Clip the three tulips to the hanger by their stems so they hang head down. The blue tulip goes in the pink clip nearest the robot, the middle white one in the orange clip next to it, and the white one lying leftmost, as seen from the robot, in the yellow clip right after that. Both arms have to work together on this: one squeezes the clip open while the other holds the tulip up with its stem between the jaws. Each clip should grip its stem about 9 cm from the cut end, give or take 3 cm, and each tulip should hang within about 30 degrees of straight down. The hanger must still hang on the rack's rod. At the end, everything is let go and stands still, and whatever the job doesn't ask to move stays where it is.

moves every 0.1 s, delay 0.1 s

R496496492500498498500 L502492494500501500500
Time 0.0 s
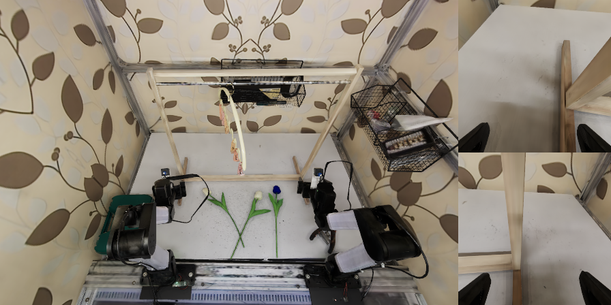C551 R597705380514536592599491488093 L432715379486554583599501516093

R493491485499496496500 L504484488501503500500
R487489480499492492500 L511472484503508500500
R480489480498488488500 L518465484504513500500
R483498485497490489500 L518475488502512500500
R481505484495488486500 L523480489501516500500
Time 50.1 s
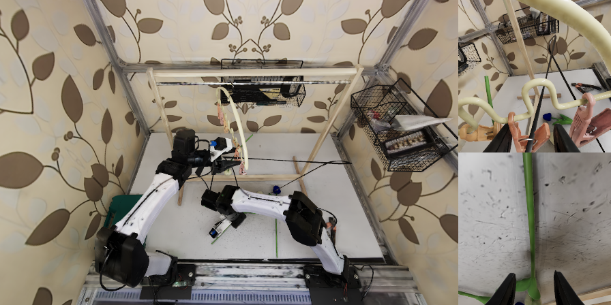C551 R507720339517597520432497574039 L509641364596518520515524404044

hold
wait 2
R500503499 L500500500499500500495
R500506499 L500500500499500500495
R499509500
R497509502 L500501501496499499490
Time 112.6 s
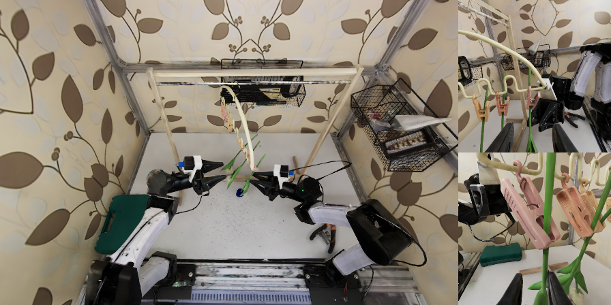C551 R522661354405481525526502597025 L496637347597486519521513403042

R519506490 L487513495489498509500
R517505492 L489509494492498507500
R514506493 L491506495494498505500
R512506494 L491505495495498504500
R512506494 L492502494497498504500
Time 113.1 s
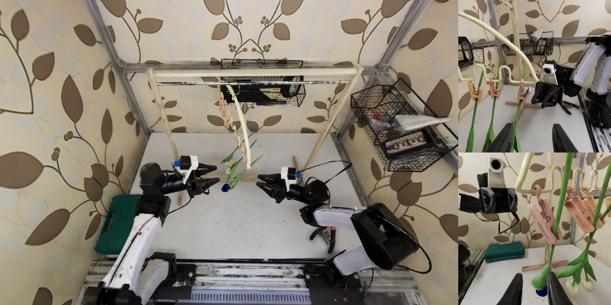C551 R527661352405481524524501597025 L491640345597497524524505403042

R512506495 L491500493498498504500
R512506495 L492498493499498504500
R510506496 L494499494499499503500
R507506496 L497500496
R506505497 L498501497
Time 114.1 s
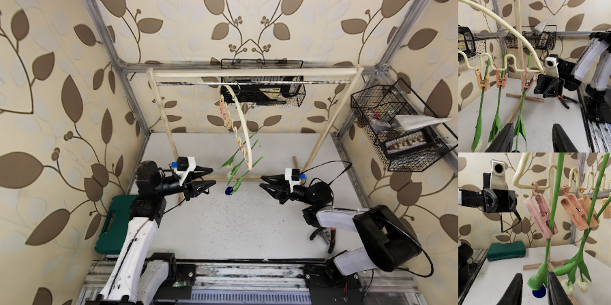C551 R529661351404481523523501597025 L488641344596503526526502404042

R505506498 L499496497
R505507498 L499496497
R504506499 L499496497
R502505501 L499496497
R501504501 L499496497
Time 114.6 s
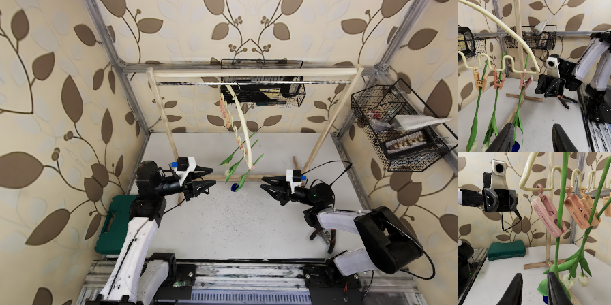C551 R530662350405481523524501597025 L488641344596503526526502404042

R501504501 L499496498
R501504501 L499498498
R502504501
R501504501
R501504501
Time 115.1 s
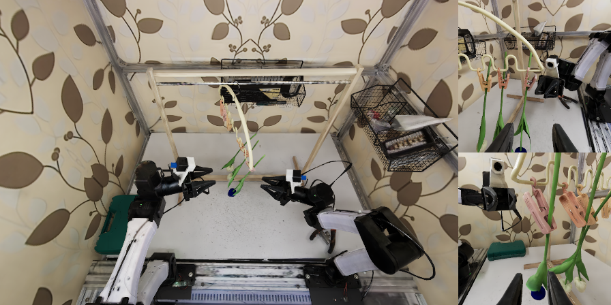C551 R530662350405481523524501597025 L488640343596503526526504404042

R501505501
R501505501
R501505501
R501504501
R501504501
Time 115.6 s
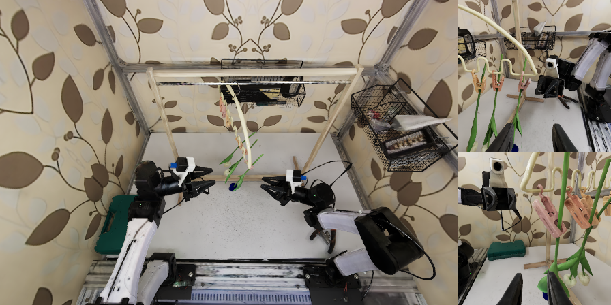C551 R530662350405482523524501597025 L488640343596503526526504404042

R501503502
R501503502
R501503502
R500503501
R500502501
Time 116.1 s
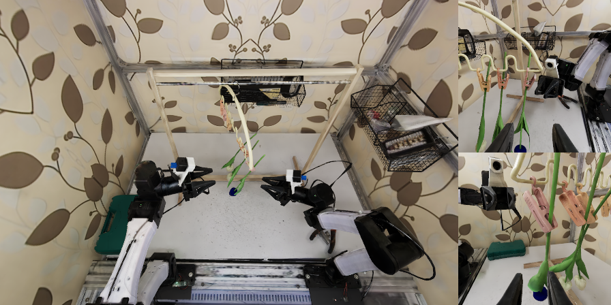C551 R531662350405482524524502597025 L488640343596503526526504404042

R500502501
R500503501
R500502501
R500502501
R500502501
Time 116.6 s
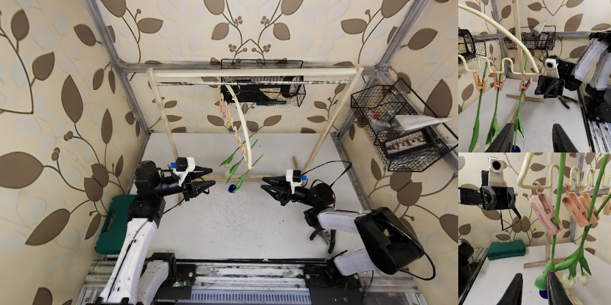C551 R531662350405482524524502597025 L488640343596503526526504404042

R500502501
R500502501
R500502501
hold
hold
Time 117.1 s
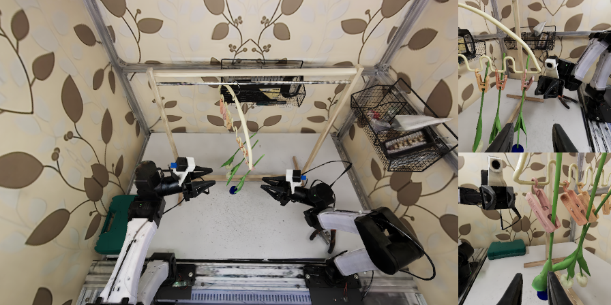C551 R531663350405482524524503597025 L488640343596503526526504404042

hold
hold
hold
hold
hold
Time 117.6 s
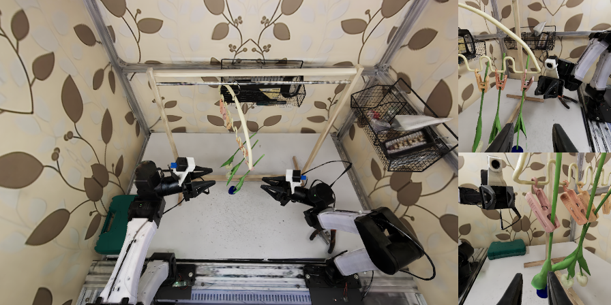C551 R531663350405482524524503597025 L488640343596503526526504404042

hold
hold
hold
hold
hold
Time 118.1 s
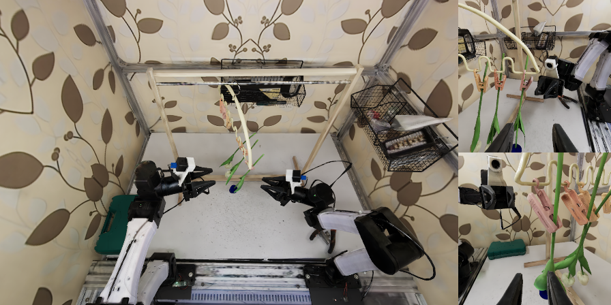C551 R531663350405483524524503597025 L488640343596503526526504404042

hold
hold
hold
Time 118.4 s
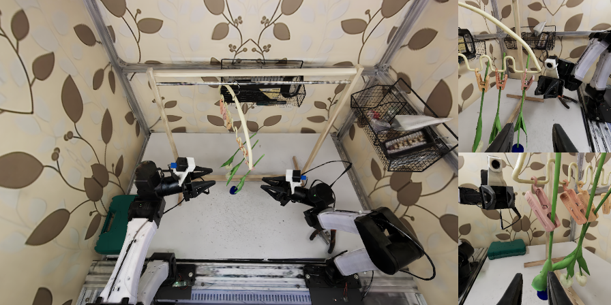C551 R531663350405483524524503597025 L488640343596503526526504404042

hold
hold
hold
hold
hold
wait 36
done
